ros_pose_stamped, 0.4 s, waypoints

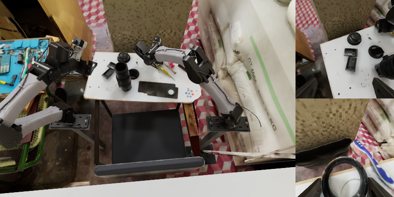R 426 -41 14, 71 -21 -67, -28 -96 1, 72. L 243 295 197, 69 -33 -65, -43 -90 0, 91. Camera -289 -25 908, 43 3 -90, 2 -100 -2
right_pose: {position: {x: 0.4257, y: -0.0412, z: 0.0142}, orientation: {x: 0.906, y: -0.124, z: 0.400, w: 0.062}}
right_gripper: {position: 0.0724}
left_pose: {position: {x: 0.2431, y: 0.2953, z: 0.1971}, orientation: {x: 0.885, y: -0.200, z: 0.411, w: 0.091}}
left_gripper: {position: 0.0906}

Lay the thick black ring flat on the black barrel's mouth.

right_pose: {position: {x: 0.4236, y: -0.0405, z: 0.0669}, orientation: {x: 0.912, y: -0.087, z: 0.398, w: 0.051}}
right_gripper: {position: 0.0311}
left_pose: {position: {x: 0.2430, y: 0.2953, z: 0.1970}, orientation: {x: 0.885, y: -0.200, z: 0.410, w: 0.091}}
left_gripper: {position: 0.0919}
